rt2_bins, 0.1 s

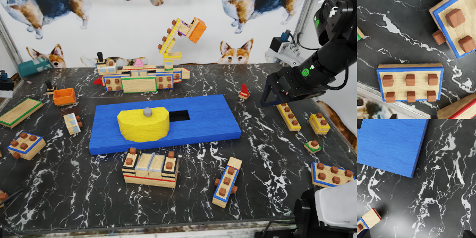R 262 -295 177, 36 28 -89, 37 -92 -14, 79. L 309 459 104, -5 -2 -100, -82 -58 5, 27. Camera -158 -35 505, 74 -4 -67, -6 -100 0

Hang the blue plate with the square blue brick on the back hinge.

0 128 128 128 128 128 128 36 127 129 126 128 128 128 182
